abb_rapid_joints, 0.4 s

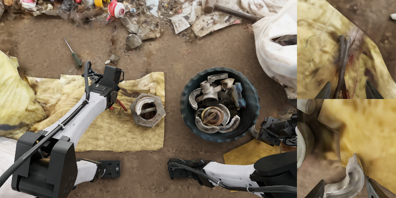R joints -60 106 70 -48 9 58, 155 -528 41, -7 -17 -98, -88 47 -1, 59. L joints -14 98 55 -28 -25 -53, 358 194 45, 39 34 -86, 68 -73 3, 49. Camera 141 -2 710, 25 -2 -97, 0 -100 2
T_ROB_R: MoveAbsJ [-60.3,106.4,70.0,-48.0,8.7,57.8], vmax, fine, tool0;
T_ROB_R: g_MoveTo 59.4;
T_ROB_L: MoveAbsJ [-14.1,98.4,55.0,-27.7,-24.6,-53.1], vmax, fine, tool0;
T_ROB_L: g_MoveTo 48.8;

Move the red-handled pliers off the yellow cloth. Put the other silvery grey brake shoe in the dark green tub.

T_ROB_R: MoveAbsJ [-61.6,107.8,67.3,-45.8,8.7,56.1], vmax, fine, tool0;
T_ROB_R: g_MoveTo 60.4;
T_ROB_L: MoveAbsJ [-12.5,102.0,54.1,-25.2,-23.5,-50.4], vmax, fine, tool0;
T_ROB_L: g_MoveTo 49.9;
